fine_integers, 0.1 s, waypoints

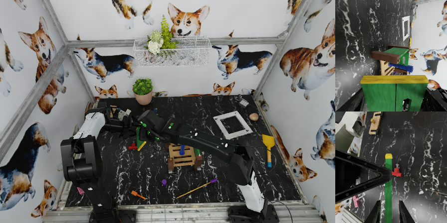R 315 168 200, 45 50 -74, 14 -86 -49, 27. L 360 200 180, 14 -86 -50, 2 -50 87, 81. Camera -130 61 891, 64 -1 -76, -3 -100 -1
31531,16788,19987,-25186,-197,-6572,2709,35966,19976,18012,20892,1110,1340,8150

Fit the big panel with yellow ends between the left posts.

32360,16822,20585,-24943,-21,-6784,2603,35974,19976,18021,20955,1022,1288,3994
